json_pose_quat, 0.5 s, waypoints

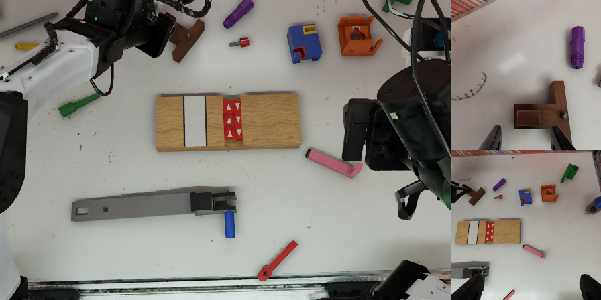R 207 -215 340, 64 0 -77, 0 -100 0, 92. L 501 71 69, 58 -40 -71, -57 -82 0, 43. Camera 0 0 854, 31 -5 -95, -3 -100 4
{"right": {"position": [0.207, -0.215, 0.340], "rotation": [0.001, 0.941, 0.000, 0.338], "gripper": 0.092}, "left": {"position": [0.501, 0.071, 0.069], "rotation": [0.114, 0.882, -0.277, 0.364], "gripper": 0.043}}

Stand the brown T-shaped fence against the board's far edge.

{"left": {"position": [0.512, 0.061, 0.049], "rotation": [0.114, 0.882, -0.280, 0.362], "gripper": 0.044}}
